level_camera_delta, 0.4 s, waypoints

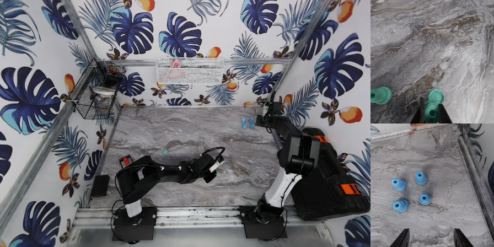R 478 761 621, 15 78 61, 97 0 -23, 47. L 152 819 329, 62 70 34, 48 0 -88, 16. Camera 884, 0 78 63, 100 1 0

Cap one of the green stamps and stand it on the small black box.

R500500500500500500501 L504487501504501493484
